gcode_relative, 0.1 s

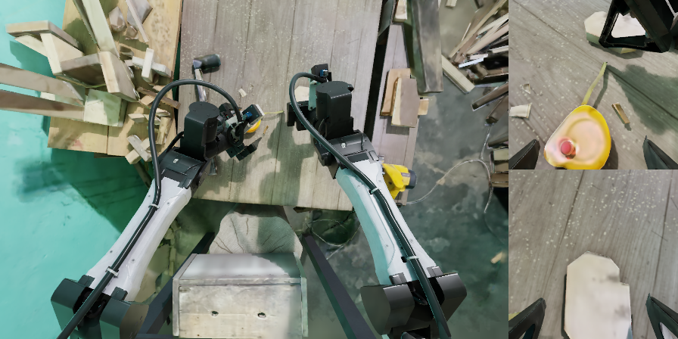R 645 -149 -99, 58 13 -80, 14 -99 -6, 91. L 585 11 -83, 41 -57 -71, -83 -55 -4, 91. Camera 492 -31 500, -5 4 -100, 0 -100 -4

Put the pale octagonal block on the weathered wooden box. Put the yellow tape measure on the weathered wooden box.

T1 G91 G1 X-1.2 Y-0.1 Z-6.7 A0.0 B0.2 C-0.1 S91.8
T2 G91 G1 X1.5 Y-0.1 Z-2.7 A0.6 B0.2 C4.1 S91.6
